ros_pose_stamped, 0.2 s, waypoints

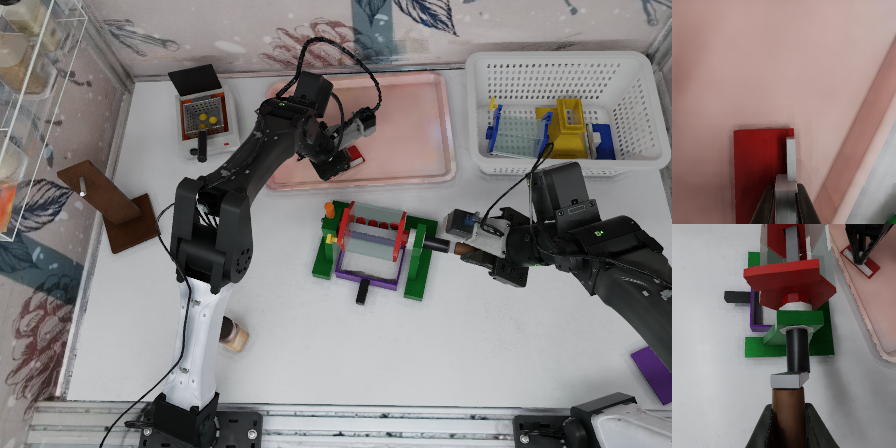R 265 -135 159, 23 58 -78, 96 -24 10, 20. L 506 76 26, 18 -37 -91, -87 -49 2, 14. Camera -11 7 905, 40 8 -91, 2 -100 -8
right_pose: {position: {x: 0.2650, y: -0.1353, z: 0.1592}, orientation: {x: -0.733, y: -0.593, z: -0.290, w: 0.164}}
right_gripper: {position: 0.0205}
left_pose: {position: {x: 0.5057, y: 0.0762, z: 0.0264}, orientation: {x: 0.844, y: -0.493, z: 0.174, w: 0.115}}
left_gripper: {position: 0.0135}

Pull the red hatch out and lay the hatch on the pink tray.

right_pose: {position: {x: 0.2368, y: -0.1292, z: 0.1230}, orientation: {x: -0.743, y: -0.584, z: -0.257, w: 0.201}}
right_gripper: {position: 0.0000}
left_pose: {position: {x: 0.5127, y: 0.0819, z: 0.0274}, orientation: {x: 0.845, y: -0.492, z: 0.181, w: 0.101}}
left_gripper: {position: 0.0000}
